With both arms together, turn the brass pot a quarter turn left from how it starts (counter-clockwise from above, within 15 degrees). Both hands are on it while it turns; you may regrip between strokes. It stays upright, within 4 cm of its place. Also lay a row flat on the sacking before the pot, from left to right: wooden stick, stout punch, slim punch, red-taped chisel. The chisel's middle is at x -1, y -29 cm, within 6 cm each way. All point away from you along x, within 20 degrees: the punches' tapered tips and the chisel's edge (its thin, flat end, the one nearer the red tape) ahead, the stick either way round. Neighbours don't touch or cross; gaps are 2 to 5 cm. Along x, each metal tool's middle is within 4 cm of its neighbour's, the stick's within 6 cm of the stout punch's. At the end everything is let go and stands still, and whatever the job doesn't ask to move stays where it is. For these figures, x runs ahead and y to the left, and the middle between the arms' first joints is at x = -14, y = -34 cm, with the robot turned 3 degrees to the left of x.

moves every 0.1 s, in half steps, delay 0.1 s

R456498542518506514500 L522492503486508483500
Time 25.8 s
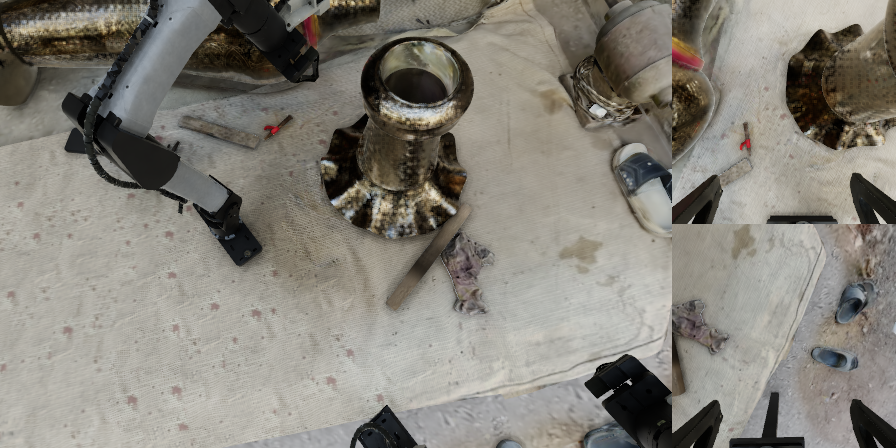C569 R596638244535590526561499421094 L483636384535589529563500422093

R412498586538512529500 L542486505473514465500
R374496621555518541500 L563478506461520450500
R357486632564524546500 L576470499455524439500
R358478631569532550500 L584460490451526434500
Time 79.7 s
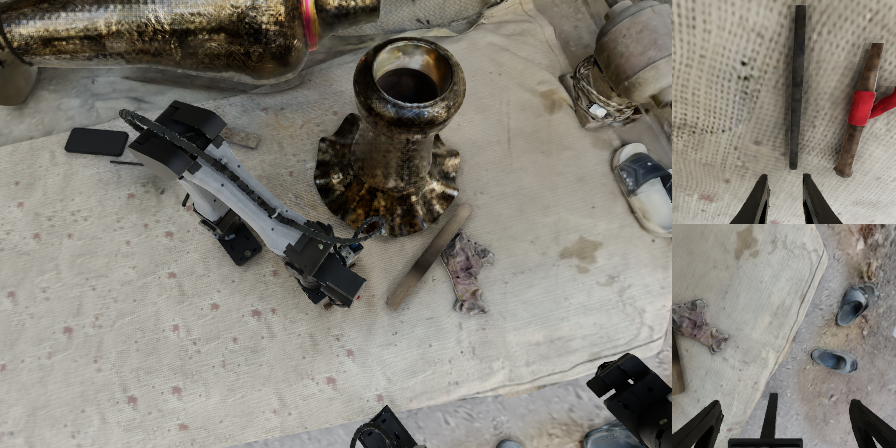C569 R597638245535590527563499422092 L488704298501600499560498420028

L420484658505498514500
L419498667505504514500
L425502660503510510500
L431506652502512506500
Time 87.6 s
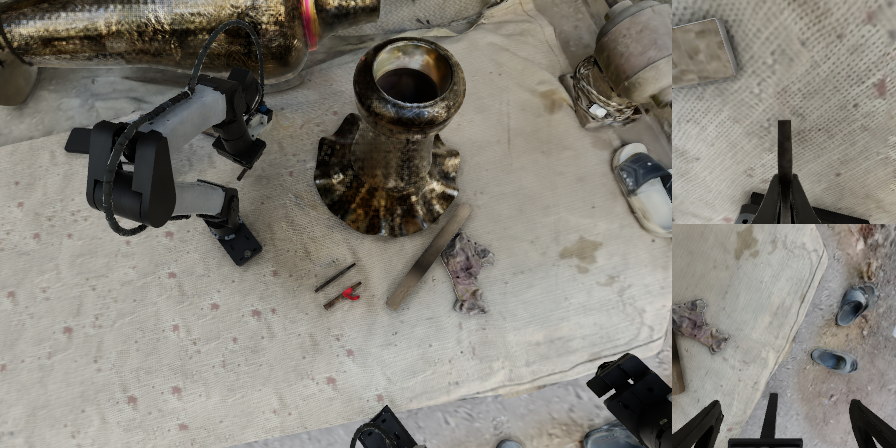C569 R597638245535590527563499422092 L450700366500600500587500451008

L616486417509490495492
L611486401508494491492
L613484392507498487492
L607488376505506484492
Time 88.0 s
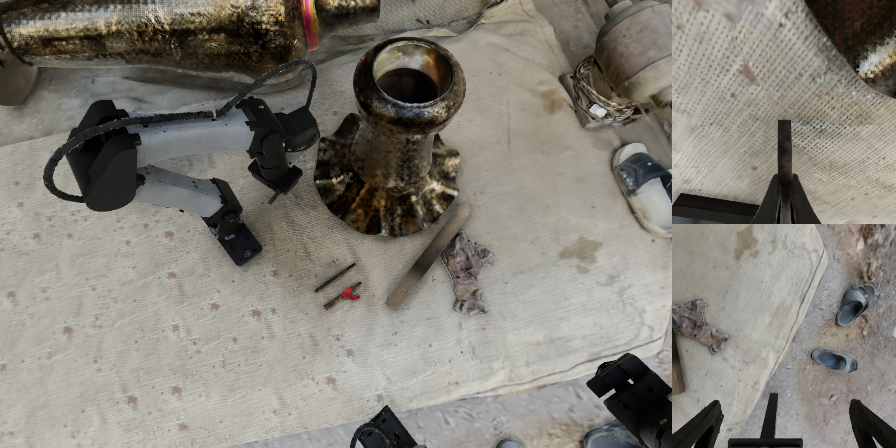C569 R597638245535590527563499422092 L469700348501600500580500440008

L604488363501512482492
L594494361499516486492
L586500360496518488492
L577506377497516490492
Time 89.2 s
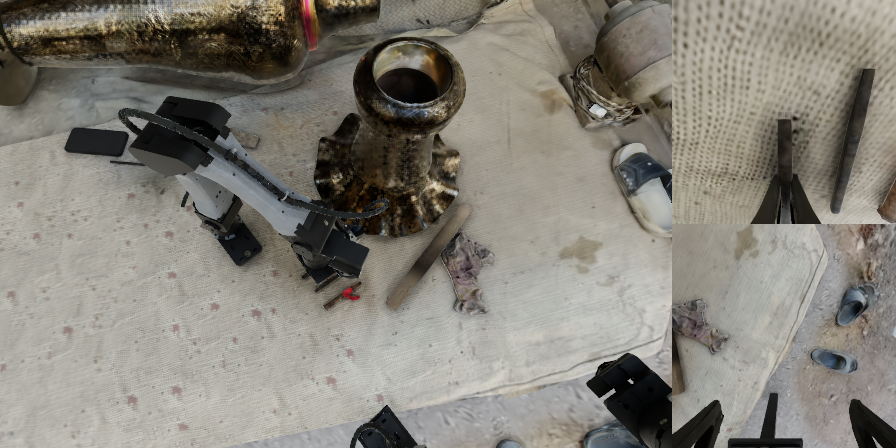C569 R597638245535590527563499422092 L489711307499600500557500418009

L502498503
L501498504
L499496506
L499496506
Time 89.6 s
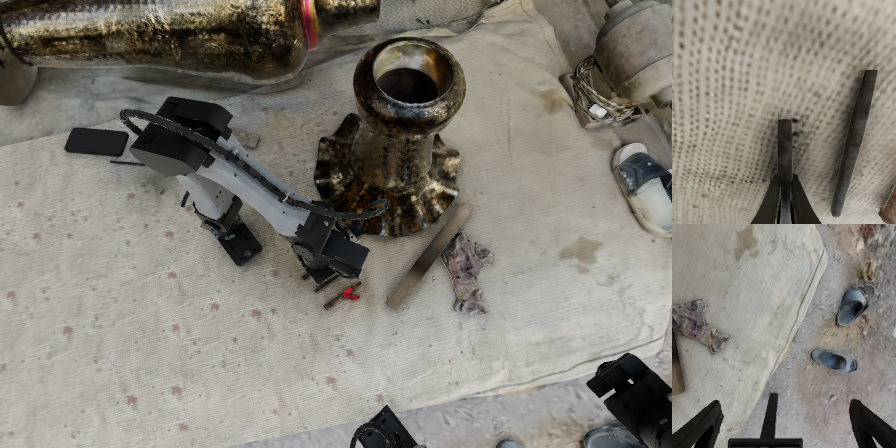C569 R597638245535590527563499422092 L489711307500600500557500418009

L499496506
L498496504
L498496504
L498496504
L498498504
L500498503
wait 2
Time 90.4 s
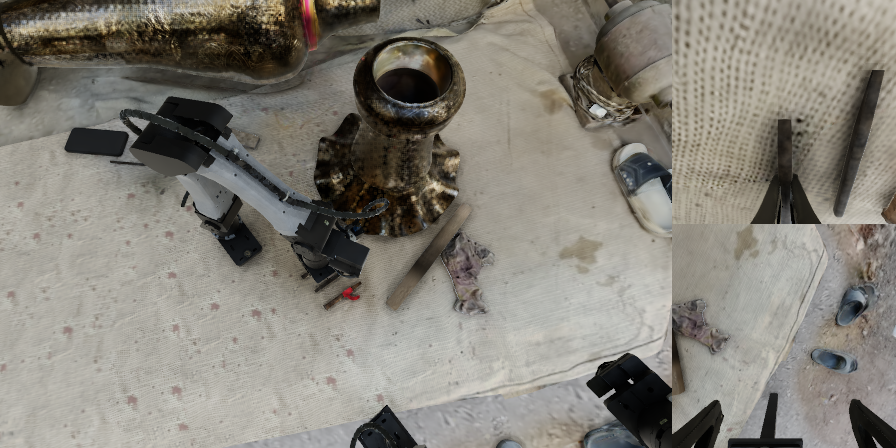C569 R597638245535590527563499422092 L489711308499600500557501418009

hold
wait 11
L502498499500500500518
L502498499500500500517
L502498499500500500514
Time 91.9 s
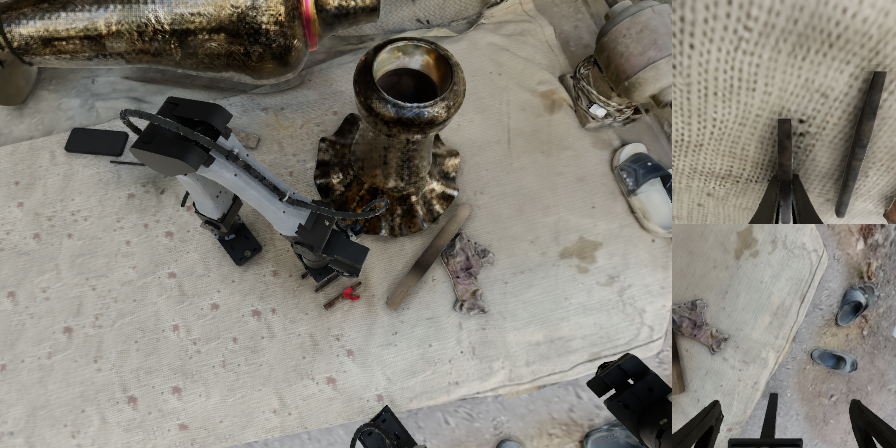C569 R597638245535590527563499422092 L489711308499600501557501418017

hold
hold
hold
L493476511500494500514
L489452521500488500514
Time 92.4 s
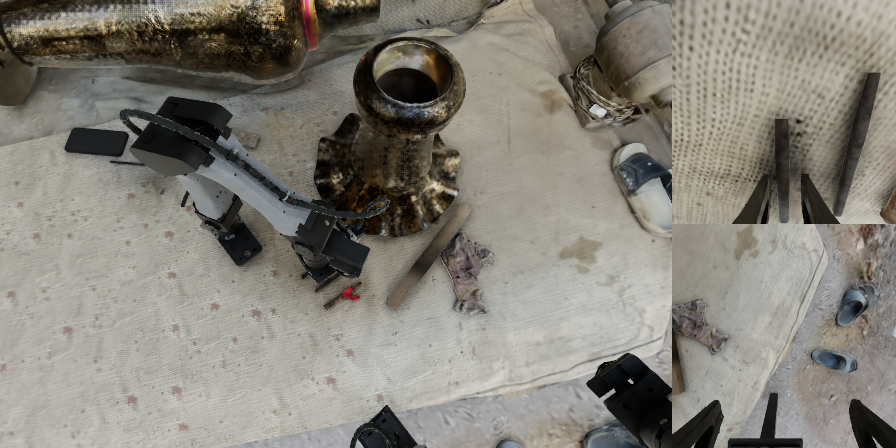C569 R597638245535590527563499422092 L489711308499600501557501418027

L472442555498468501525
L456446583500450503519
L431466617498430507518
L409488634499422511509
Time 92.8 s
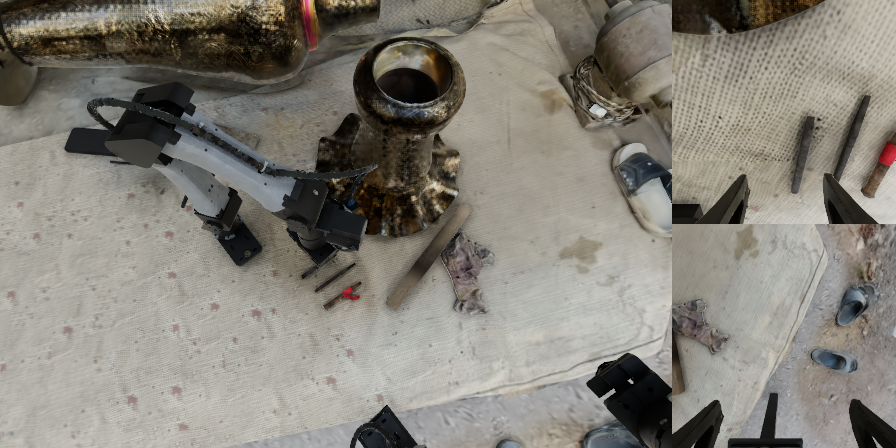C569 R597638245535590527563499422092 L489701317505600499571496430057

L401502640496416511500
L408508635495418506500
L408512630494418502500
L409514624494422499500
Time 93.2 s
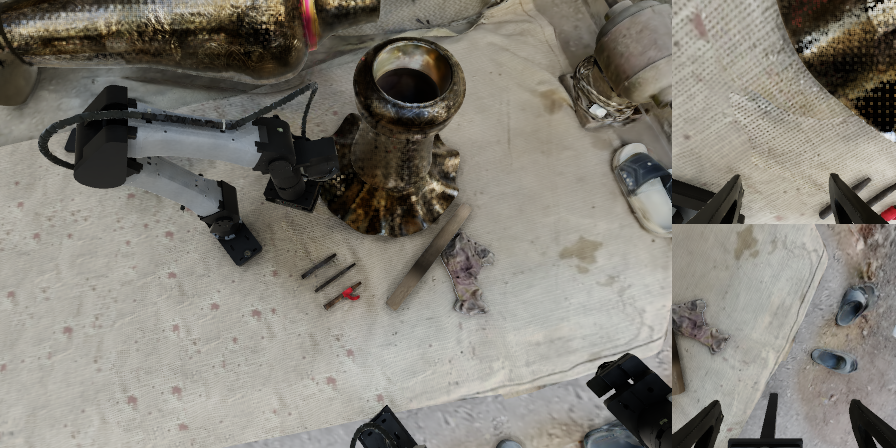C569 R597638245535590527563499422092 L476698343505600502597495476063

L402516615495422496500
L398514610495424494500
L390514603497422492500
L387512603501422492500
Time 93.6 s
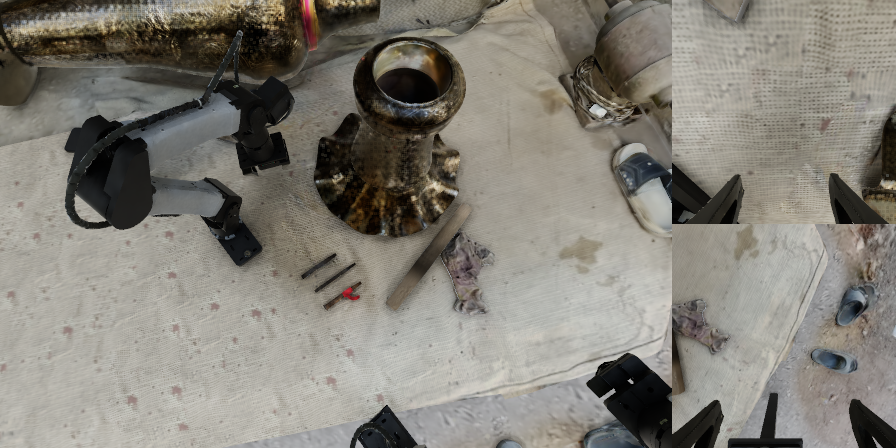C569 R597638245535590527563499422092 L458699365505600504595494531063

L390506603504422492500
L391498610508422491500
L400498609509426493500
L403500601509430493500
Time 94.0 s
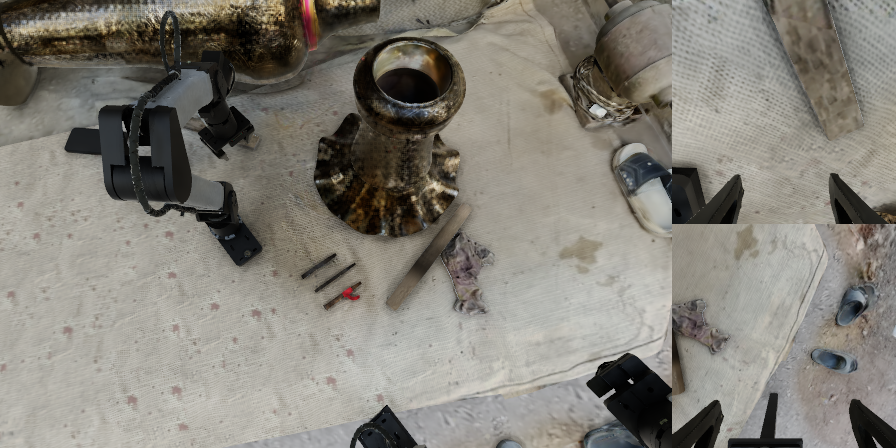C569 R597638245535590527563499422092 L436699380503600505568495573063

L422504586507442492500
L437504575505450494500
L457506556505464494500
L472508542504474495500
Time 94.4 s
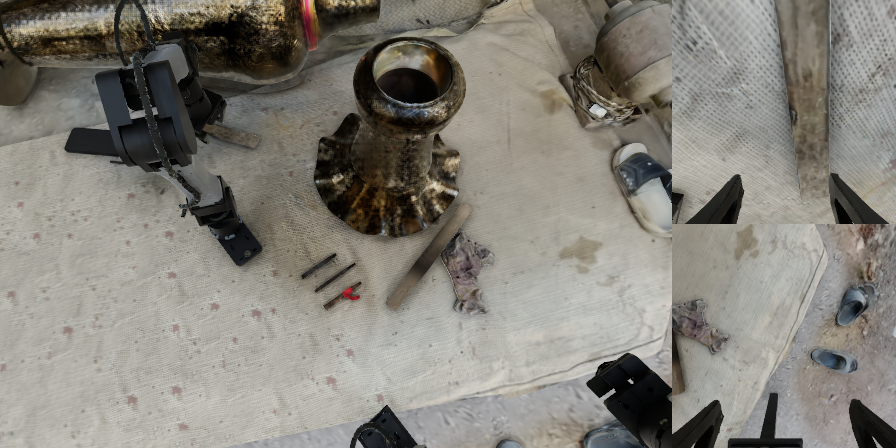C569 R597638245535590527563499422092 L422699392502600507542493590063

L488508524504484495500
L498508517504490495500
L503506513504494495500
L503508513504496495500
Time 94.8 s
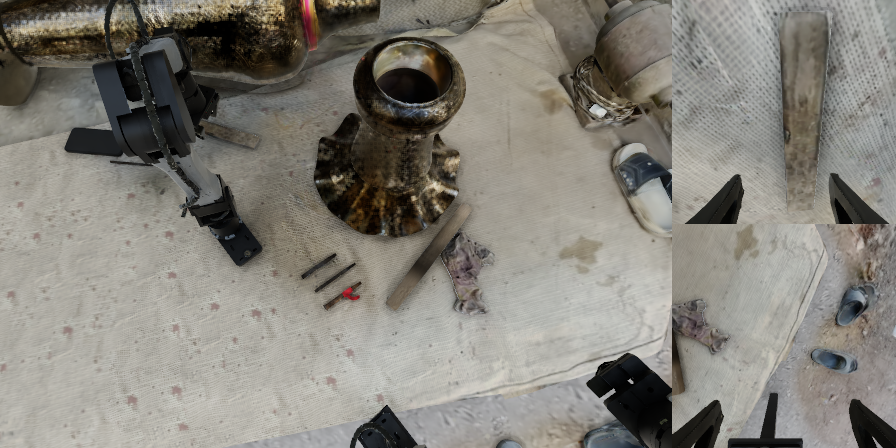C569 R597638245535590527563499422092 L420699394502600507535493594063

L503506513
L503506513
L503506510
L502504509
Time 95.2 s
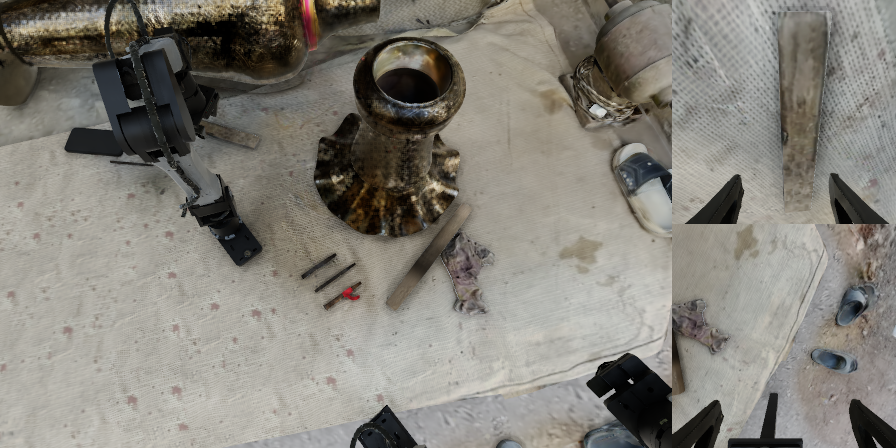C569 R597638245535590527563499422092 L420700395503600508533492594063

L501502504
hold
hold
hold
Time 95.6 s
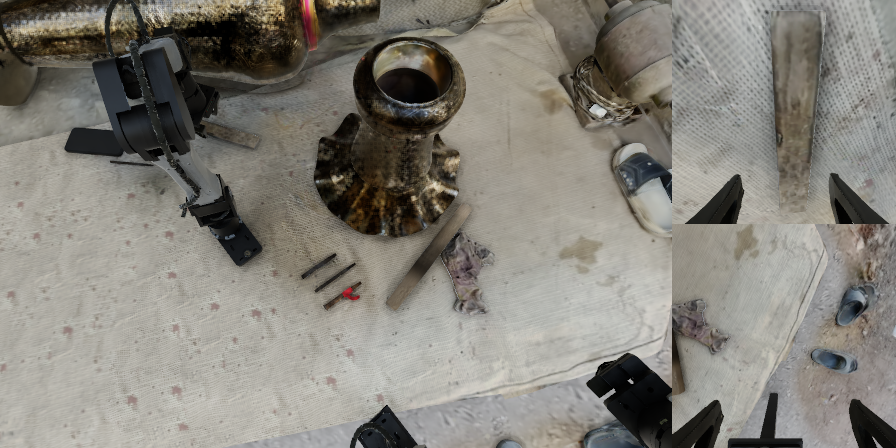C569 R597638245535590527563499422092 L420700396504600509533490594063

hold
L510518510501502502500
L523536523505502504500
L525548519
L523554507498502501500
L512548493
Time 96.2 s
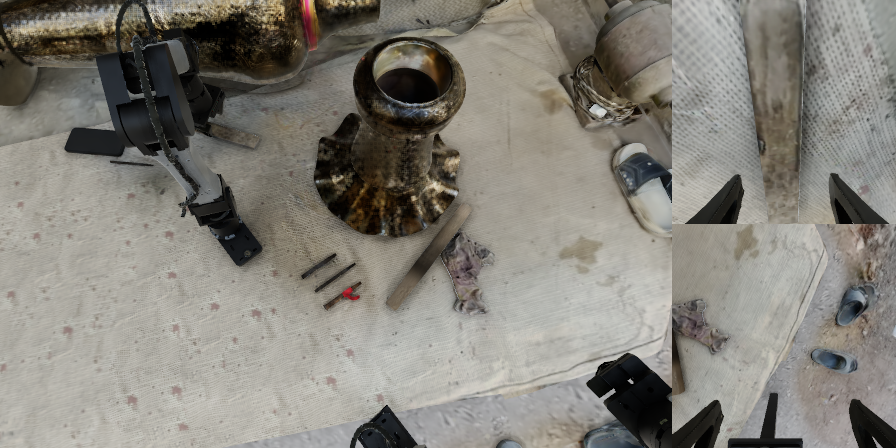C569 R597638245535590527563499422092 L423704399504599511534488593063

L509544488493500501500
L504532489496500501500
L499522493496498501500
L499514493
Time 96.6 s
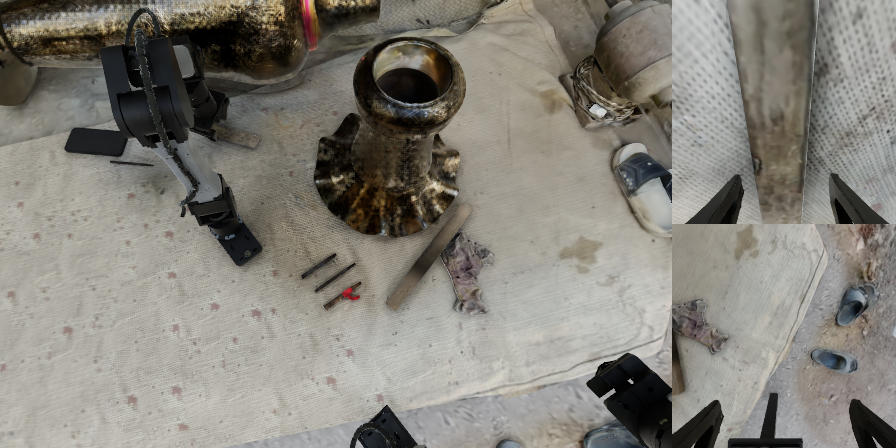C569 R597638245535590527563499422092 L423709399504599510533489594063

L500512490
L501510489
L503510488
L503510488
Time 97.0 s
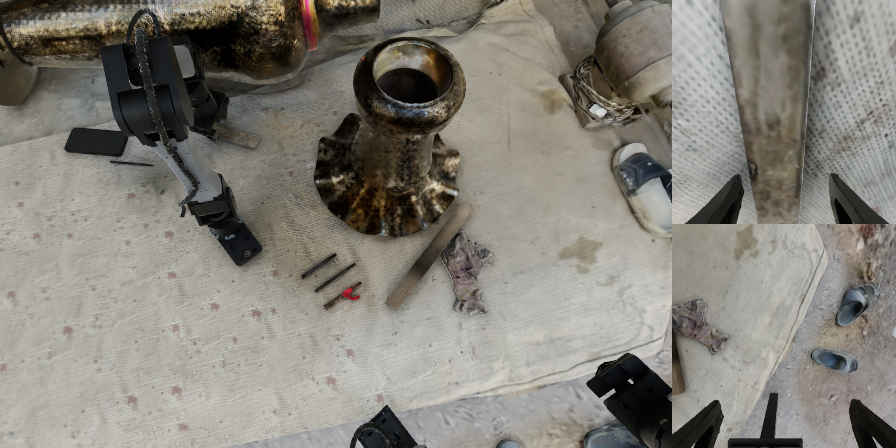C569 R597638245535590527563499422092 L423710400504599510532489594063

L503510488
L502510486
L500508487
L499504493
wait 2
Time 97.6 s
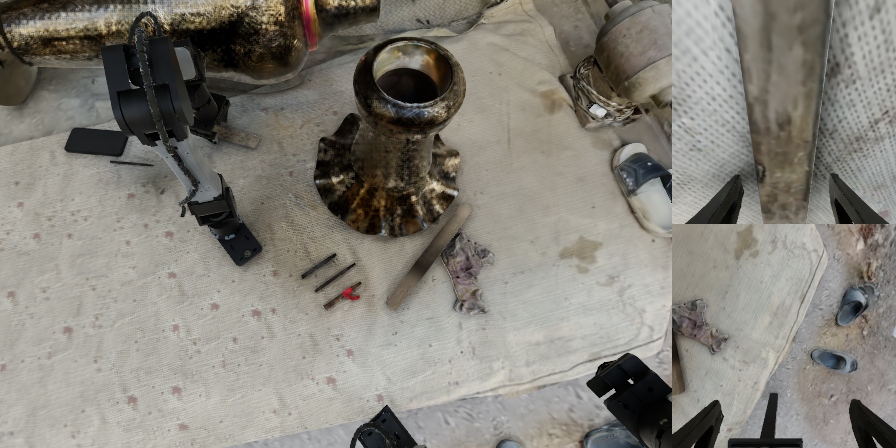C569 R597638245535590527563499422092 L423711398504600509532490594063

hold
hold
hold
L502504499500500500483
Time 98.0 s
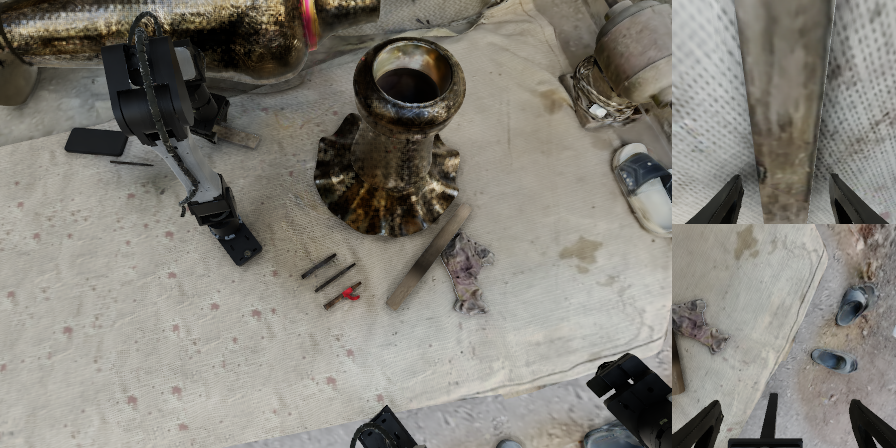C569 R597638245535590527563499422092 L423711398503600509532491594063

L502506499500500500483
L502506499500500500484
L501504502500500500493
L501504502502500499460
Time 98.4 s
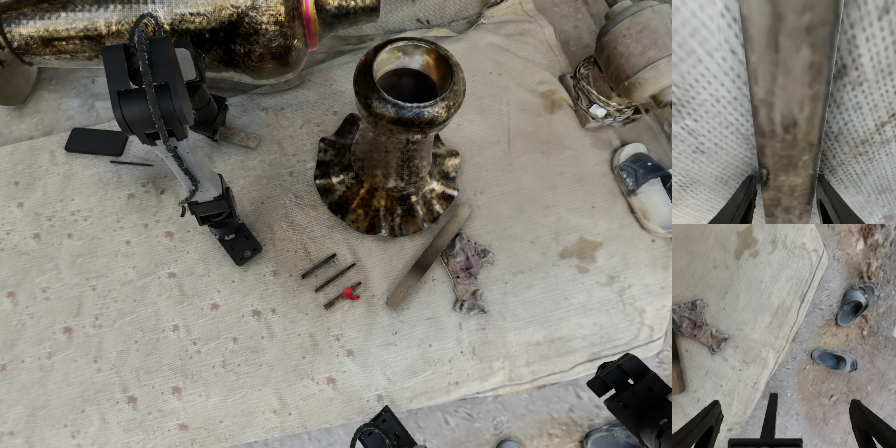C569 R597638245535590527563499422092 L423711398503600508532491594043

L501502502502500499460
L501502502502500499465
L503502500500500500465
L502502499500500500465
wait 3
L503502498
L502502496
L503502498
L502502496
L503502498
L514474482499510498490
L524448466499520498490
L548436435502536499490
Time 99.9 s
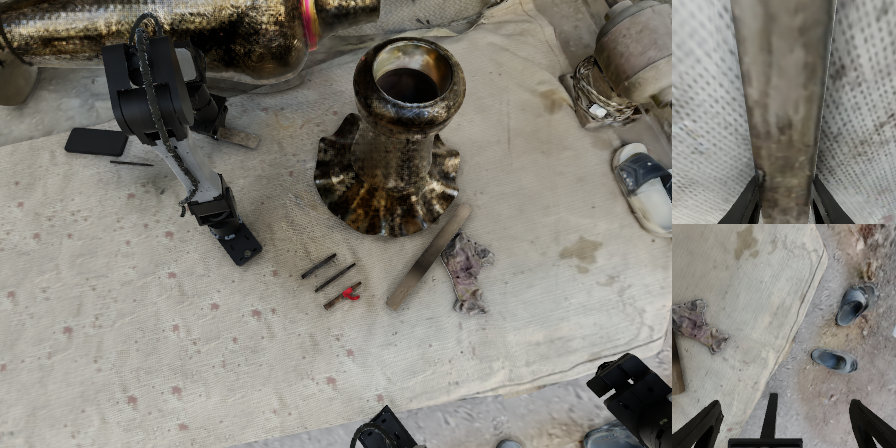C569 R597638245535590527563499422092 L424711397503600508533491594036

L565432411502550499490
L588450378496558498490
L600466359489560499490
L610476361488556501490
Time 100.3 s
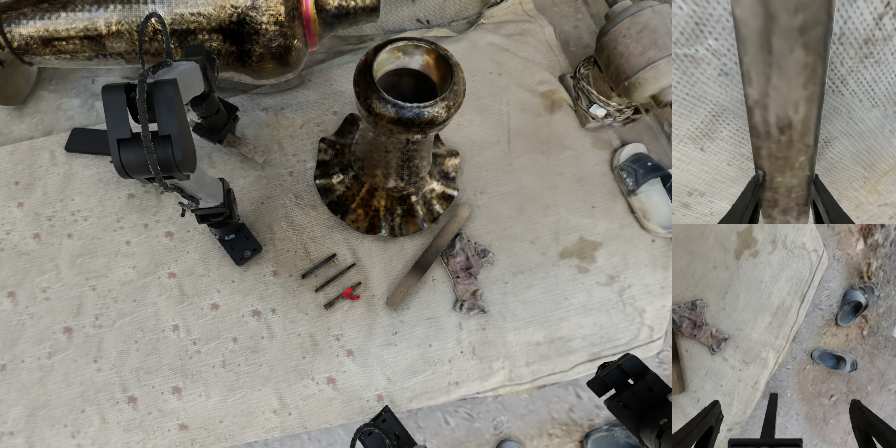C569 R597638245535590527563499422092 L435702385504599510554489583036

L611480373492550503490
L611484386497544502490
L606490392500536503490
L594492386500540503490
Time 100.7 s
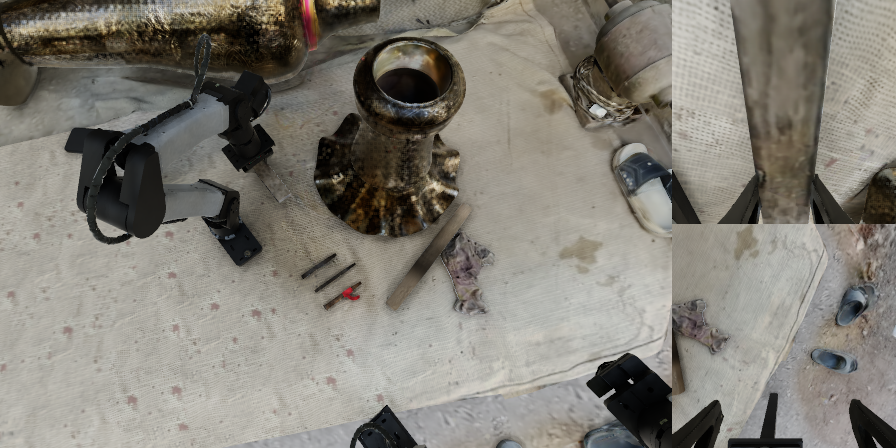C569 R597638245535590527563499422092 L456700365507600506582490556036

L586492380501546502490
L572490368503562498490
L565486358504576492490
L541488380503574490490
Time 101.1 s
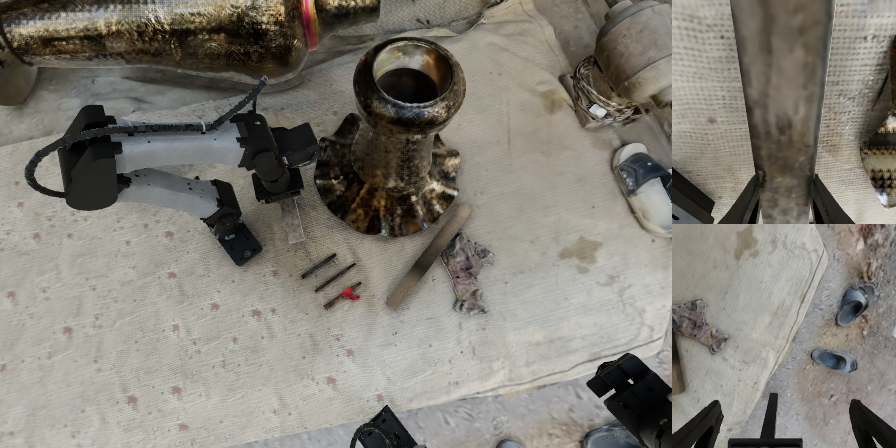C569 R597638245535590527563499422092 L472700342509600502598491518036

L525490405500568490490
L517490424498564491490
L514492423497570492490
L509498417498596491490
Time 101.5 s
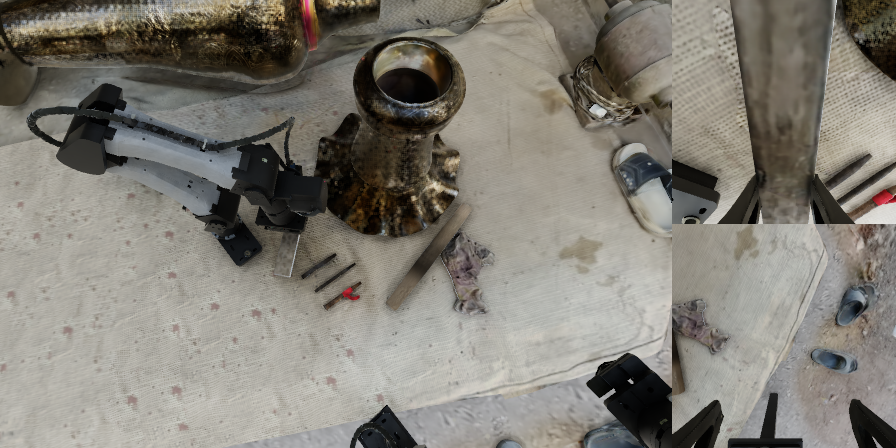C569 R597638245535590527563499422092 L475701325511599498597489477036

L506500414497616490490
L512506437496606488490
L519512462496590488490
L519520488498560491490
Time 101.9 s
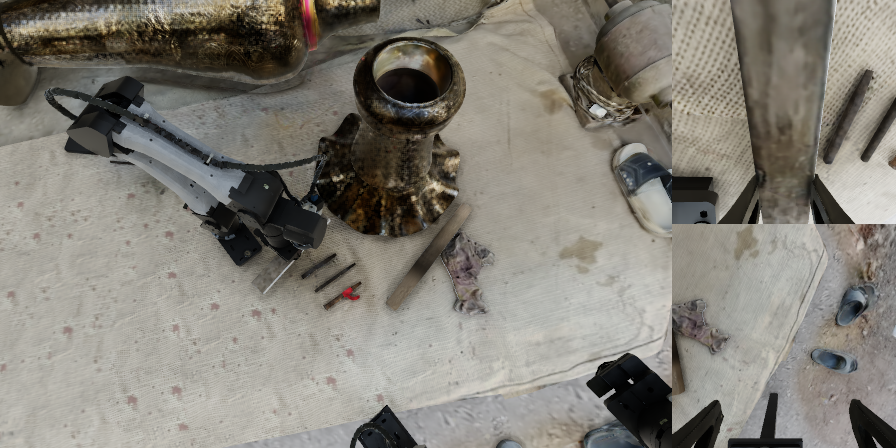C569 R597638245535590527563499422092 L475703314510599492572487432036

L516524498498540494490
L506526501499524498490
L494528502498516501490
L491520502500508503490
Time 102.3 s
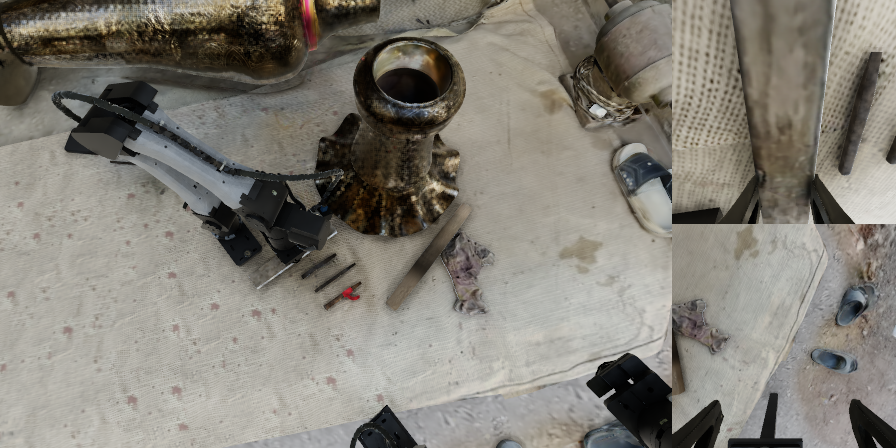C569 R597638245535590527563499422092 L474708314507599492559489420036

L494512502500504503490
hold
L506496498
L505496496
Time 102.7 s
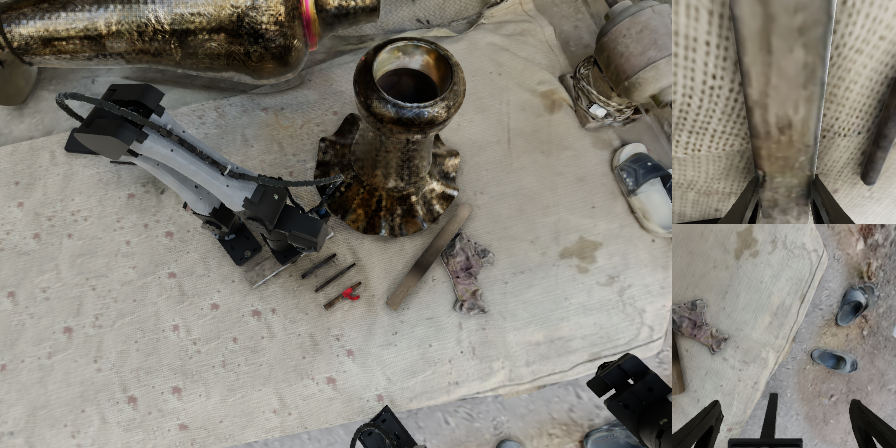C569 R597638245535590527563499422092 L472711315504600493557492419036

L505496496
L505496496
L506496498
L505496496
L506496498
L504496499497502500518
L506496498499502498518
L504498499499500498516
L498498501
hold
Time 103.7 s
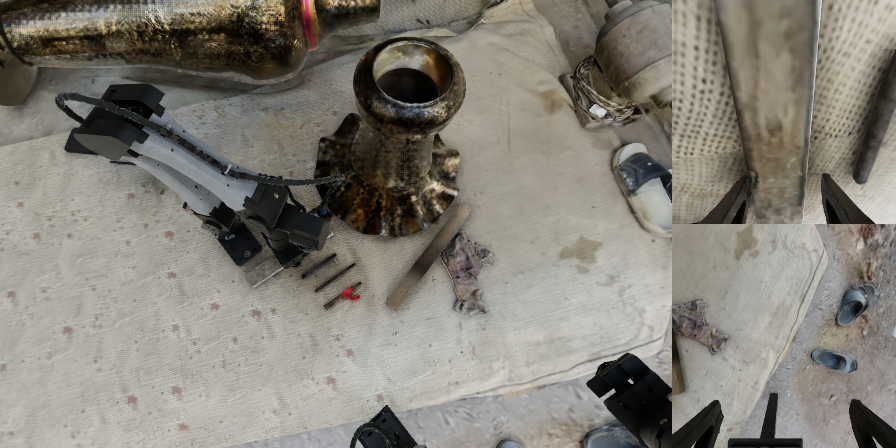C569 R597638245535590527563499422092 L473711314505599491557490419052

hold
L496466505
L495434506504500502500
L498392507507500502500
L499368506509500505500
L487366510513500510500
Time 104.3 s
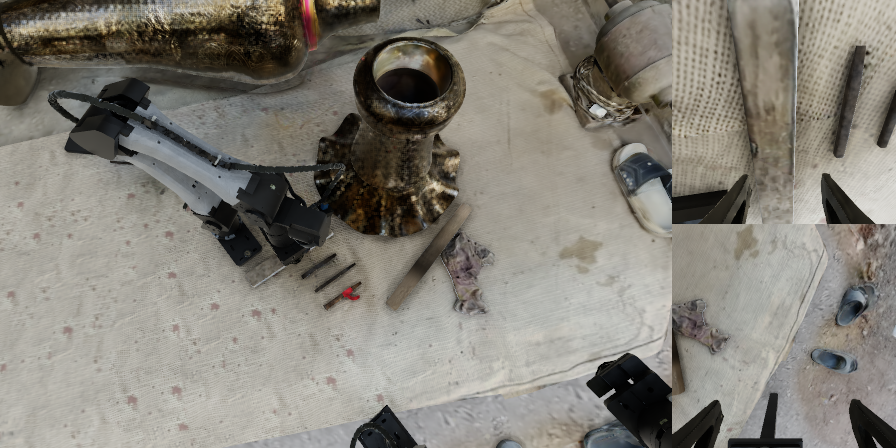C569 R597638245535590527563499422092 L475701314507599491557489419052

L474374515518500516500
L465404517518498519500
L466430519516496518500
L469464519512496516500
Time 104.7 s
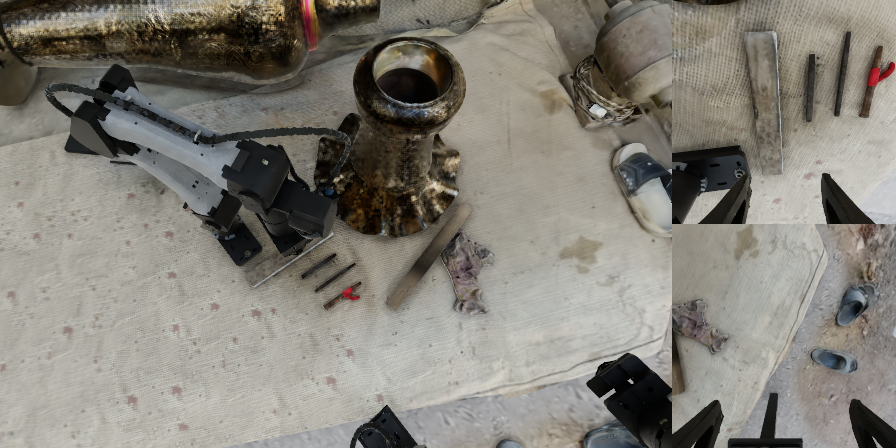C569 R597638245535590527563499422092 L476682314505600496556494417052

L475480514509496511500
L485488509506498505500
L492488506
L496488505
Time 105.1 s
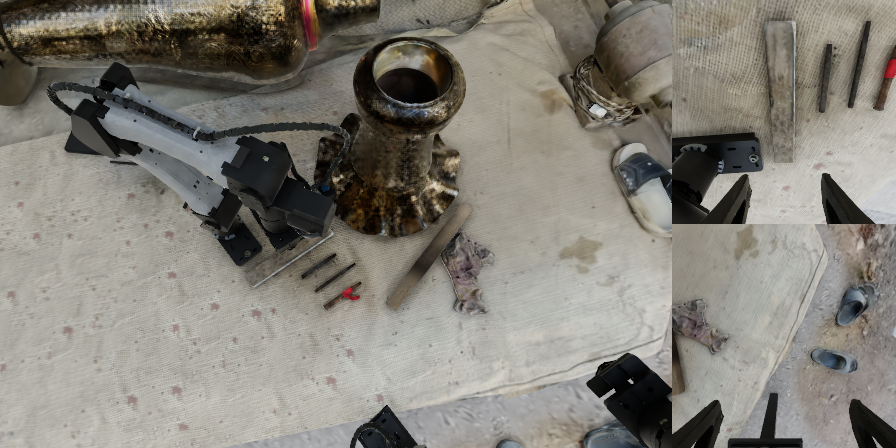C569 R597638245535590527563499422092 L473680315499600499557500418052

L498488504
L500490503
L498494501
hold
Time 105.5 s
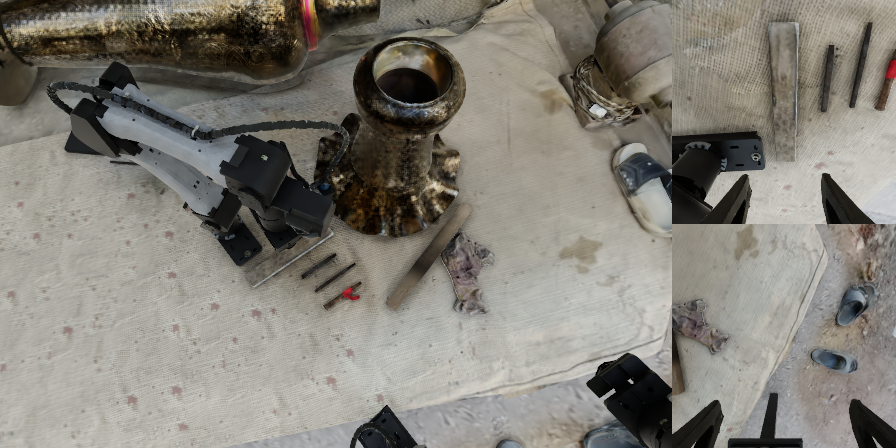C569 R597638245535590527563499422092 L473679316499600500557501418052

hold
hold
hold
hold
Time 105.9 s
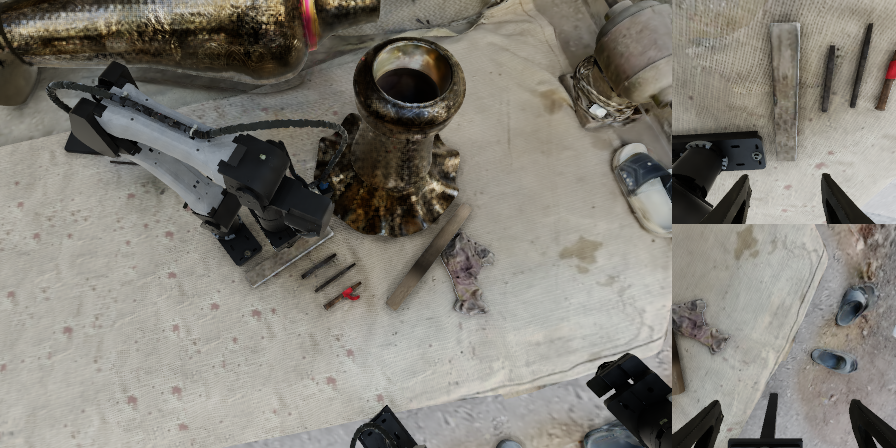C569 R597638245535590527563499422092 L473678316499600501557501418052

hold
hold
hold
hold
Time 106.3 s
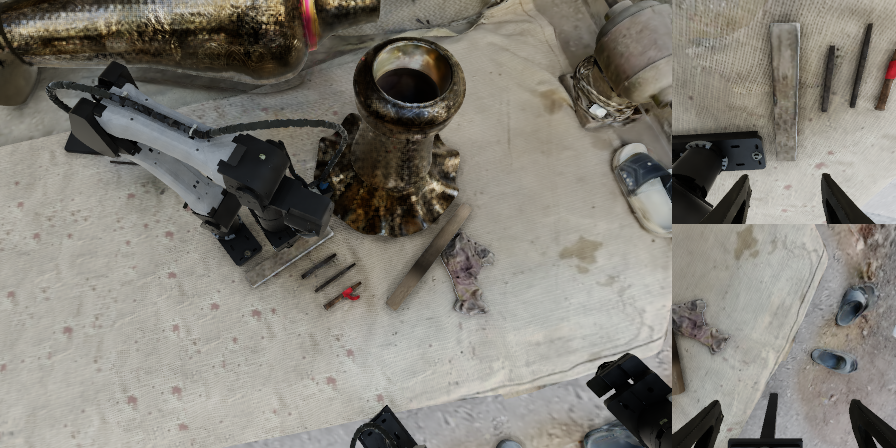C569 R597638245535590527563499422092 L473678316499600501557501418052

hold
hold
hold
hold
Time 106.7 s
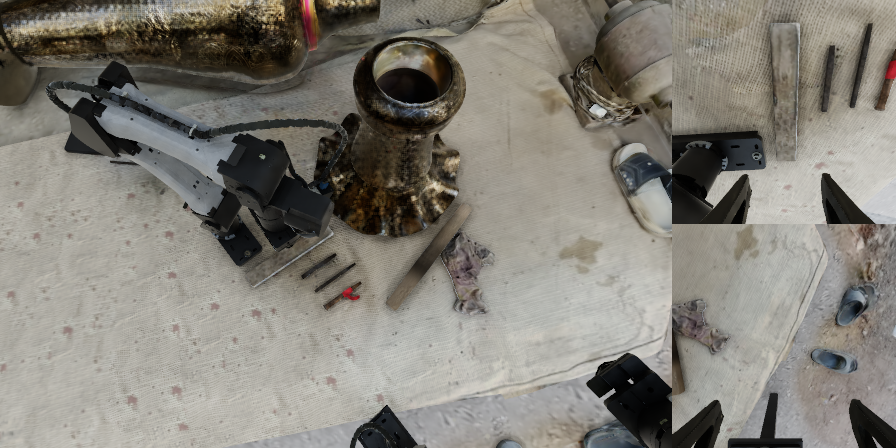C569 R597638245535590527563499422092 L473678316499600501557501418052

hold
hold
hold
hold
